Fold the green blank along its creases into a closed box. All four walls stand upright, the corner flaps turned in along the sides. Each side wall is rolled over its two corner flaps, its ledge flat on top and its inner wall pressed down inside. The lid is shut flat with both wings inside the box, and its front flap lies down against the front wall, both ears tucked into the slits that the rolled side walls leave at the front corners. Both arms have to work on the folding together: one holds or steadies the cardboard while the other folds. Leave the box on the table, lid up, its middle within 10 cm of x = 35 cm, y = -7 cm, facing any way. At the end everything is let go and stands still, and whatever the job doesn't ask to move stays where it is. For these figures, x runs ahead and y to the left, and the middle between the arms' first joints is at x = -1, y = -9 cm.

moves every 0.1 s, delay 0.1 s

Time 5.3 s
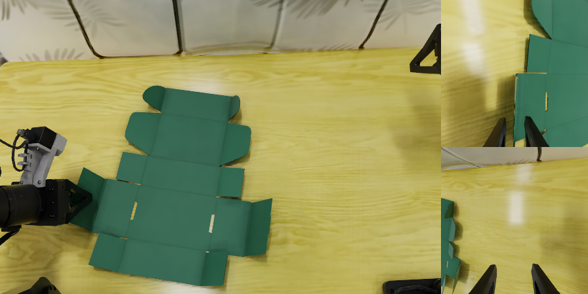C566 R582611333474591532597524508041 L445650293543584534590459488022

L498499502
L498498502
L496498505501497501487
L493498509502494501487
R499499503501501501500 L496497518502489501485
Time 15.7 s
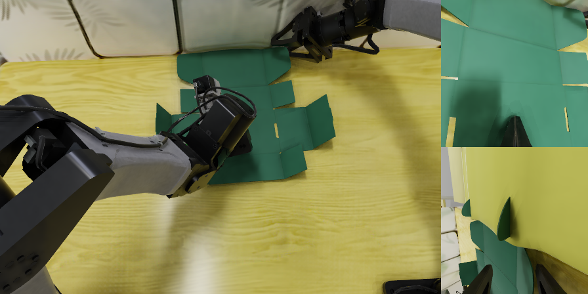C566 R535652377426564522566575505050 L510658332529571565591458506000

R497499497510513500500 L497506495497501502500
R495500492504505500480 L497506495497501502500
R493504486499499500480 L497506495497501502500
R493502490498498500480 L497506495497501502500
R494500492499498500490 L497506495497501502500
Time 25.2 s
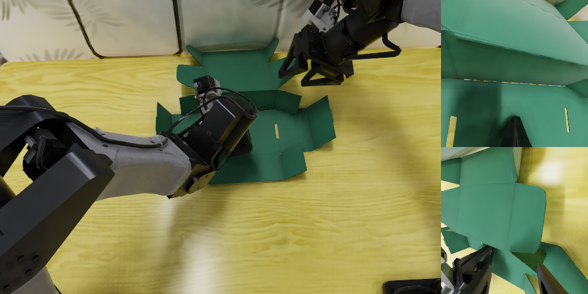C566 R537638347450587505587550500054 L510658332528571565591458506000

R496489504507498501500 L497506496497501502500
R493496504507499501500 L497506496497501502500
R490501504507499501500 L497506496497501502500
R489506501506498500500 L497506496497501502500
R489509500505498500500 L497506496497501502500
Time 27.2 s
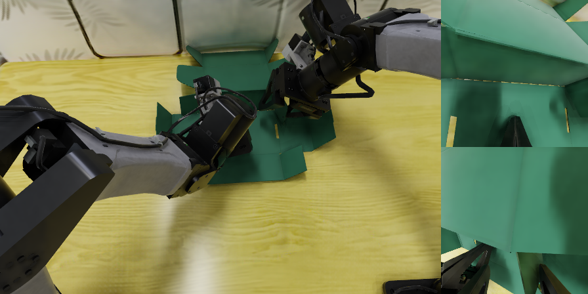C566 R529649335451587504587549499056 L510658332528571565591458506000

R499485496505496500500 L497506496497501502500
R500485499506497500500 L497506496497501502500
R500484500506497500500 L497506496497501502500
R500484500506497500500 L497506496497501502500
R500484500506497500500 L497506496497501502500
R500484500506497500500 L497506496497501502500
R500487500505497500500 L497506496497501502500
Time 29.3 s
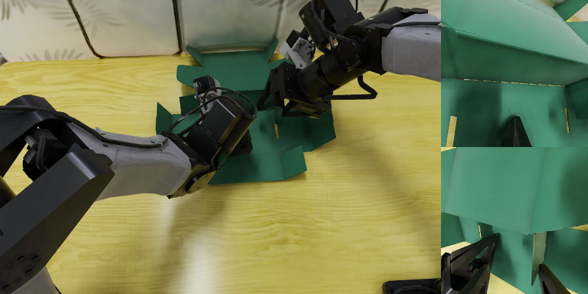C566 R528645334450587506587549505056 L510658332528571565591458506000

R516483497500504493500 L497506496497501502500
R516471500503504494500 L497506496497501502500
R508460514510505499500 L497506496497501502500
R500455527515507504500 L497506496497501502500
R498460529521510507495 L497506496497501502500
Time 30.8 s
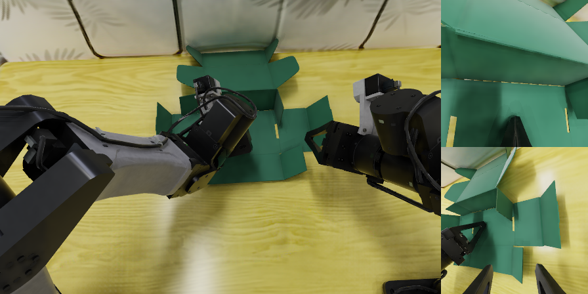C566 R546638314459569559587549503048 L510658332528571565591458506000

R493515496510505509500 L497506496497501502500
R492503502507503507500 L497506496497501502500
R491496505505501506500 L497506496497501502500
R489488511507502508500 L497506496497501502500
R487487514508503510500 L497506496497501502500
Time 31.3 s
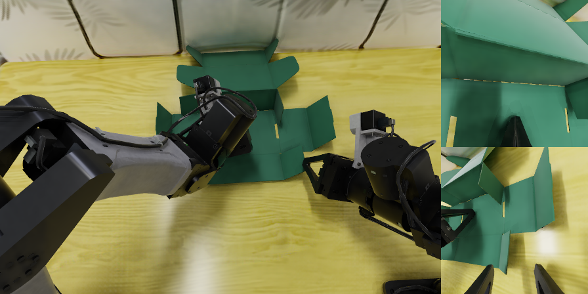C566 R546648309458566562586550504047 L510658332528571565591458506000

R486496513507503509500 L497506496497501502500
R486501512507503508500 L497506496497501502500
R489505508505503506500 L497506496497501502500
R491506506504502505500 L497506496497501502500
R495501507503504504500 L497506496497501502500
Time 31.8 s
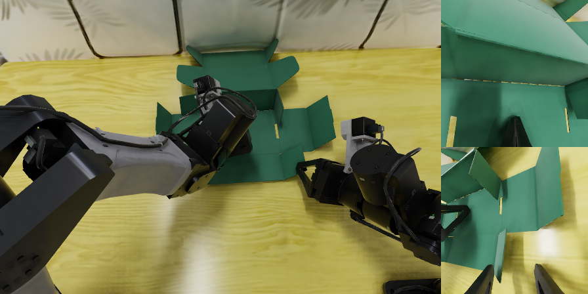C566 R545654308457566562586550505047 L510658332528571565591458506000

R498498507502505503500 L497506496497501502500
R496494508503506504500 L497506496497501502500
R493493509503507504500 L497506496497501502500
R488493510504508503500 L497506496497501502500
R485492511504509502500 L497506496497501502500
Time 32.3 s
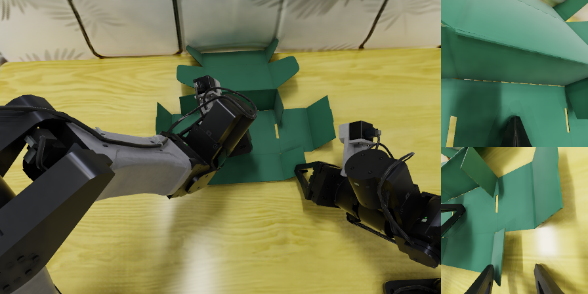C566 R544655308459566563587550504047 L510658332528571565591458506000

R484489514508510499500 L497506496497501502500
R487487515513512496500 L497506496497501502500
R490484516518513491500 L497506496497501502500
R492481516522513489500 L497506496497501502500
R493479515523512489491 L497506496497501502500
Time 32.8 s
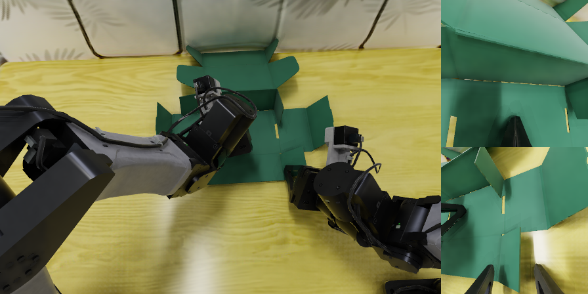C566 R540656308470564571592539504046 L510658332528571565591458506000

R494478514524512490491 L497506496497501502500
R493477513524511490489 L497506496497501502500
R490477512524510490493 L497506496497501502500
R490477511524508489492 L497506496497501502500
R489477510524506489495 L497506496497501502500
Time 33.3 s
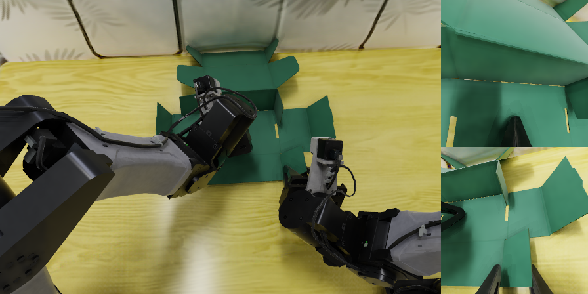C566 R538654309486552584598518506030 L510658332528571565591458506000

R490479508522506489493 L497506496497501502500
R490480506521505490495 L497506496497501502500
R489484505517504493493 L497506496497501502500
R491489503513503495495 L497506496497501502500
R492494503508503499493 L497506496497501502500
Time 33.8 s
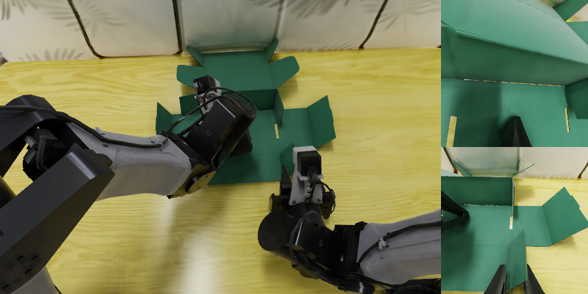C566 R536653309493537593600498508019 L510658332528571565591458506000

R491497502504502503495 L497506496497501502500
R492496503503502505495 L497506496497501502500
R492495503503502505500 L497506496497501502500
R492494503503502505500 L497506496497501502500
R493495503503502505500 L497506496497501502500
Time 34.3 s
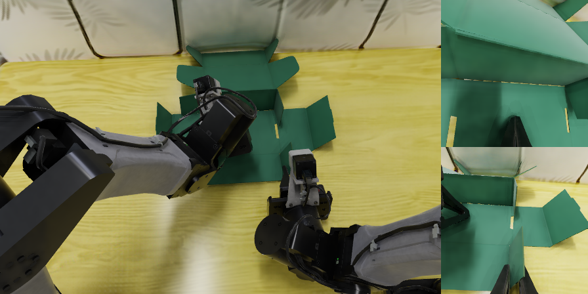C566 R535653308494535593599495508012 L510658332528571565591458506000

R493495503503502505500 L497506496497501502500
R493495503503502505500 L497506496497501502500
R494495503503502504500 L497506496497501502500
R496495502502502503500 L497506496497501502500
R498496501502502502500 L497506496497501502500
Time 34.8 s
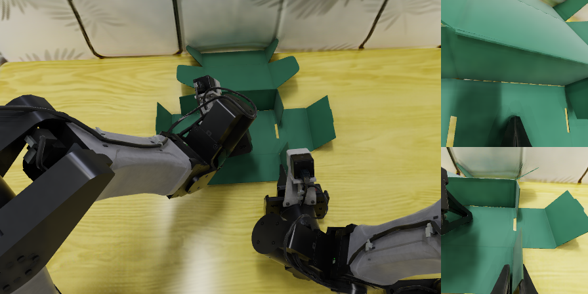C566 R534653309494534594600497508011 L510658332528571565591458506000

R500498500 L497506496497501502500
L497506496497501502500
L497506496497501502500
L497506496497501502500
L497506496497501502500
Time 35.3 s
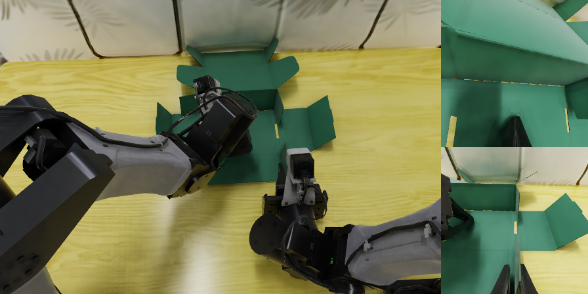C566 R533652309495532595600498506011 L510658332528571565591458506000

R501498501502501501500 L497506496497501502500
R501495501504502502500 L497506496497501502500
R501496500504502501500 L497506496497501502500
R501499499503501500500 L497506496497501502500
R501502498501500499500 L497506496497501502500
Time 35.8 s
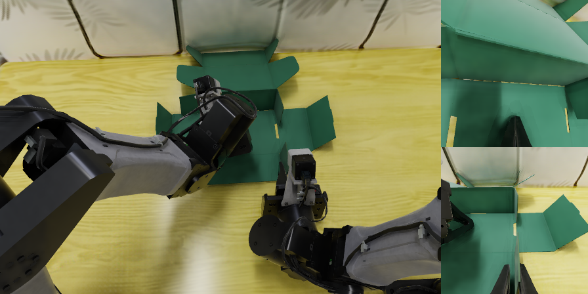C566 R533651309496529596600500505011 L510658332528571565591458506000

R501504498499499498500 L497506496497501502500
R503509497496498496489 L495510492495501504500
R506515495494497493489 L493514488493502505500
R511521492486497489500 L489509483490503507500
R516526490478496485500 L485505477486505509500
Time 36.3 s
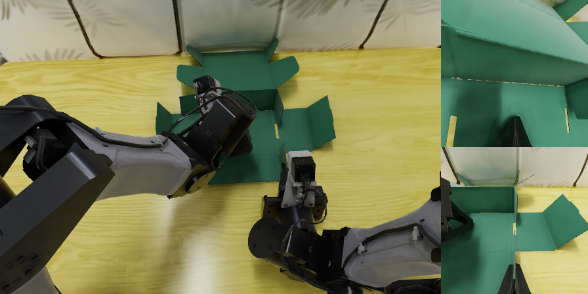C566 R533651309496529596600500504002 L510658332528571565591458506000

R518524489470496484500 L484491470483508509500
R520523488464496484499 L487477467481510506500
R518520488462496486499 L491462466480514496500
R516518488462495488499 L499447470480516485500
R515516487462495489499 L498436475482515477500
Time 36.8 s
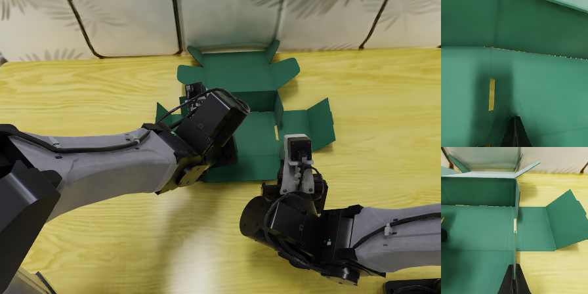C566 R533650310497549587600497505002 L501657320522586545596471507000

R514514486462494490499 L499429480485514472500
R513512485463494491499 L499432482488513476514
R513511485463494492499 L499438482490513481512
R512509484463494492499 L507445492497511484525
R512508483463494493499 L510450502503508485516
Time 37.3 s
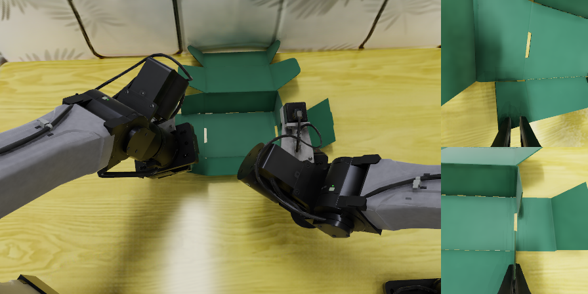C566 R532648313498574567600497505002 L489648308534593514593464512015

R511507483464494494499 L516452518511504485526
R510506485465494494499 L521451531517500485518
R510506487466495495499 L524451534519500485520
R509504487466495495499 L524451534519500485511
R509504487466496496499 L523452533519500485505
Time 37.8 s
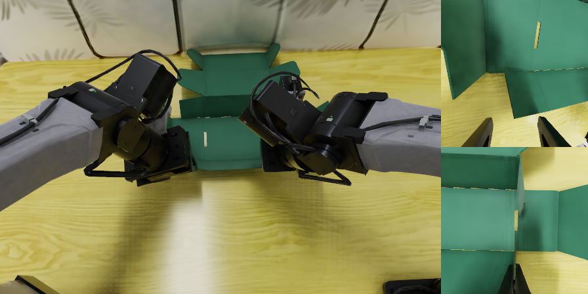C566 R532646315499592540600498507002 L487647305534594508593465513053

R510503487466496496499 L523452533519500485500
R510502486466497497499 L523452533518500485500
R511501486466497497499 L523453532518500485500
R511500485466497497499 L522458530517500486500
R511499484466497497499 L517470522513500489500
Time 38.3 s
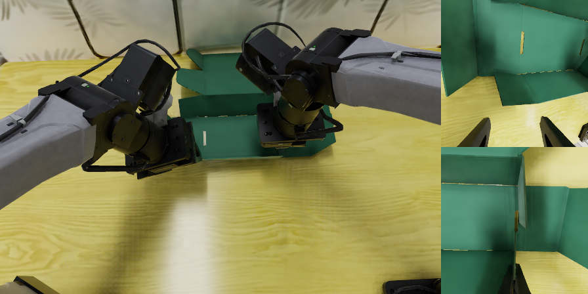C566 R532646319501599510600498507002 L489640308539591514591459510055

R510499486467498498499 L512484515507500493500
R509499488467499498499 L507493510504500496500
R507500493473500499499 L505496507502500498500
R505501497479501500499 L502499504
R504502497487501501499 L501501502
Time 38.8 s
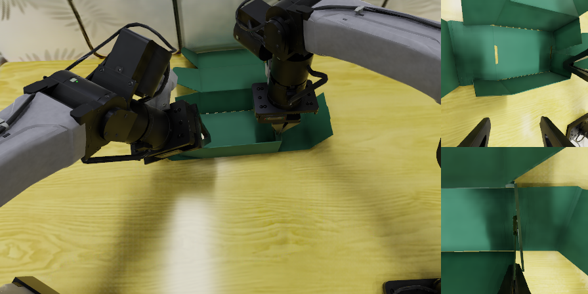C566 R531648325503599486600498507002 L493634313546586522587452505055

R501504500493501502499 L500503500
R503505494494501502499 L500504499
R504506492493501501499 L499504499
R505506491493501501499 L499504499
R507506489492501500499 L499504499
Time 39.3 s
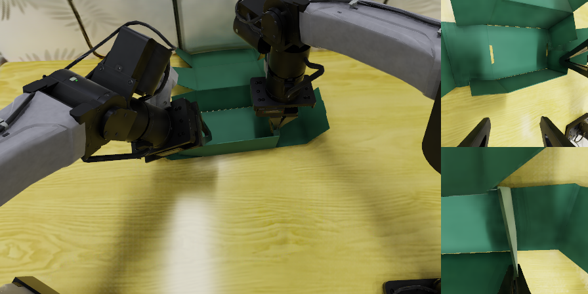C566 R530648327502599485600499506002 L493634313547586522587451505055

R507506489492501500499 L499503499
R507506489492501500499 L499502499
R506506489492500500499
R506506489492501500499
R506505489492501500499
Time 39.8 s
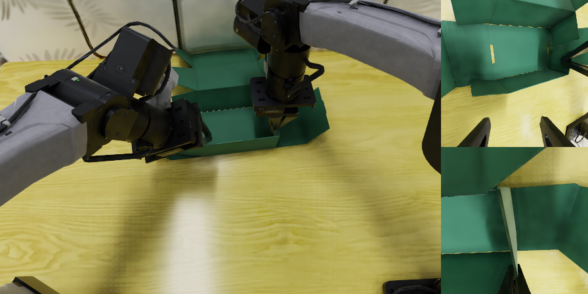C566 R530649327502599485600499506002 L493635313546586522587451506055

R506504490493500499499
R505503491494499499499
R505503490495499498499
R505503490495499498499
R505503491495499498499
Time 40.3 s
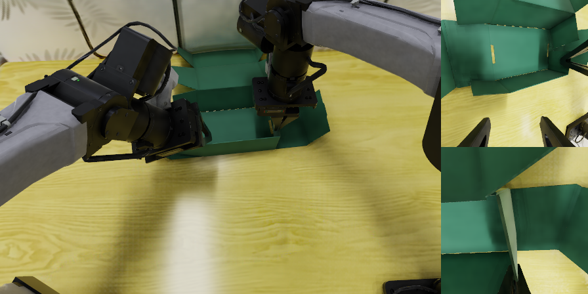C566 R531649327500598482600501505002 L493635313546586522587451506055

R505503491495499498499
R505503491496500498499
R504503491496500498499
R504503492497500498499
R504503492497500498499
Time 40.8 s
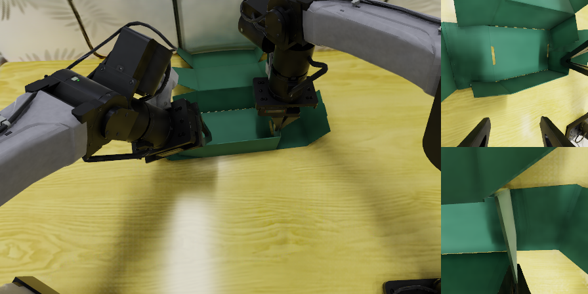C566 R531649327499598481600502505002 L493635313546586522587451506055

R504504493497500498499 L503503505502497498500
R503504494497500498499 L507505512503495497500
R503505493497500498499 L509514512503494497500
R503505493497499497499 L510523508501495497500
R504505492497499497499 L507527501499497499500
R504505493497500497499 L504527495498498501500
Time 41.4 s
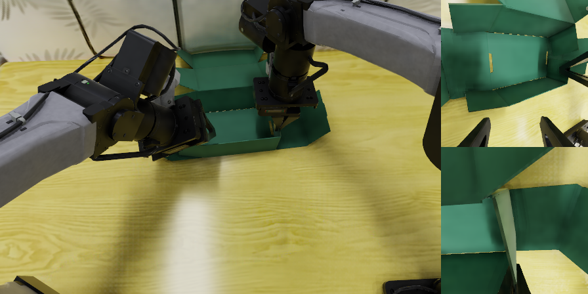C566 R531649327499598481600502505002 L495638316547585524586449510055

R505505493497500497499 L502519493498501501500
R505505493497500497499 L499514491499502502500
R505505493497500497499 L499510496499503501500
R504505492497500497499 L499509499499503501500
R504505493497500497499 L499509506499503501500
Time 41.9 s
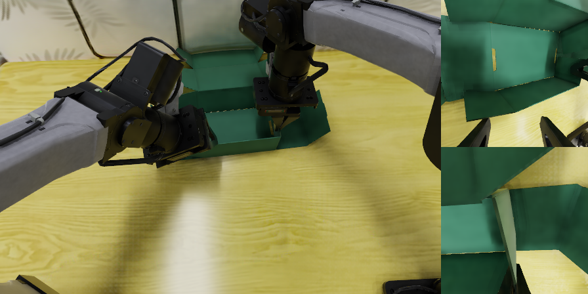C566 R531649327499598481600502505002 L495643314546586521586451511055

R504505493497500497499 L500506513500503501500
R505505493497500497499 L502501520
R505505493497500497499 L505497524502501499500
R505505493497500497499 L508497521502500499500
R504505493497500497499 L510498518
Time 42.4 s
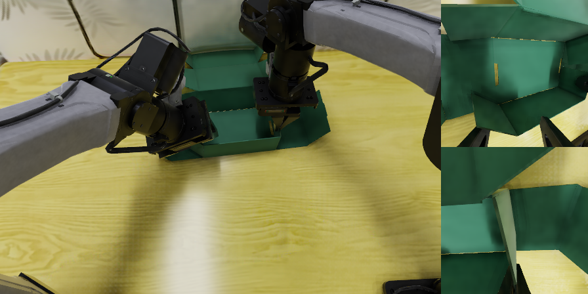C566 R531649327499598481600502505002 L496645321545587521587452512055

R504505492497500497499 L510498515
R504505493497500497499 L510498513
R505505493497500497499 L507500501498503500500
R505505493497500497499 L503503490496505501500
R505505493497500497499 L494498481491507501500
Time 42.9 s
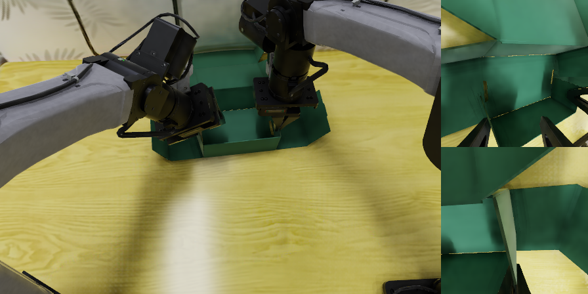C566 R531649327499598481600502505002 L499645326545587521587452512055

R505505493497500497499 L489492476488509501500
R504505493497500497499 L485477484489510499500
R504505493497500497499 L481467495491509498500
R504505493497500497499 L482471514496507497500
R505505493497500497499 L484482527499506498500
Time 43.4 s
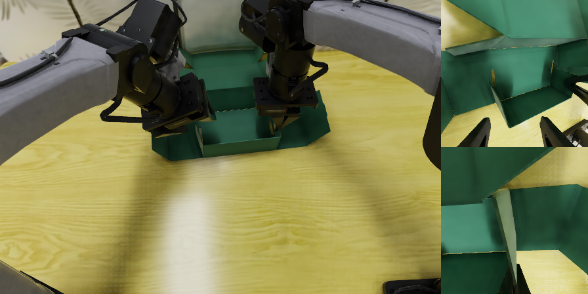C566 R531649327499598481600502505002 L494637326546588513588453511055

R505505493497500497499 L484498532498505499500
R504505493497500497499 L483504534496504500500
R504505493497500497499 L485503530497503499500
R504505493497500497499 L489500526499502499500
R505505493497500497499 L496498516501501498500
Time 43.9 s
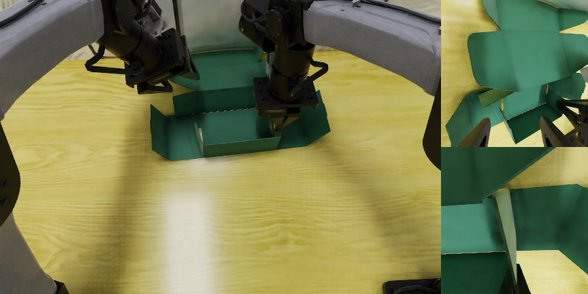C566 R531649327499598481600502505002 L487634344546588514587453511055

R505505493497500497499 L501497510502500498500
R505505493497500497499 L505502507502500497500
R504505493497500497499 L507505508502499497500
R504505492497500497499 L510512509503499497500
R504505493497500497499 L513518508502499497500
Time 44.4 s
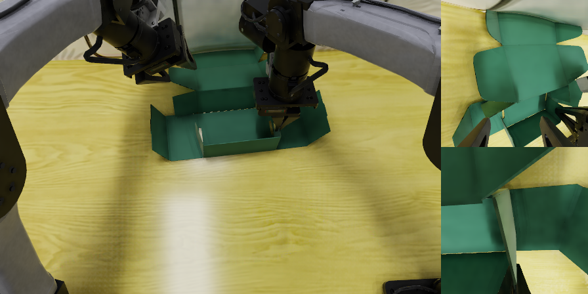C566 R531649327499598481600502505002 L486634348546587517587452511055

R505505493497500497499 L513525504
R505505493497500497499 L514531498498500499500
R504505493497500497499 L513530494497502500500
R504505493497500497499 L510526493497502500500
R505505493497500497499 L506519493
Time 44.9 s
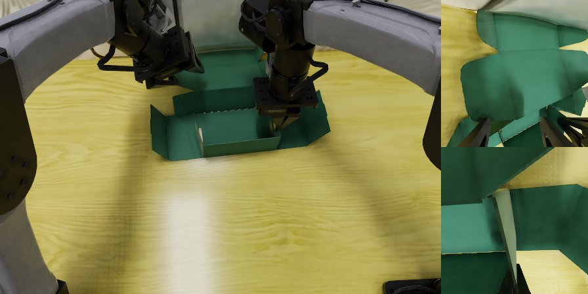C566 R531649327499598481600502505002 L489640350547586518586451511055

R505505493497500497499 L503515493497501500500
R504505493497500497499 L504512492498500500500
R504505493497500497499 L505511490499499500500
R504505493497500497499 L506511484
R505505493497500497499 L507507480499498500500
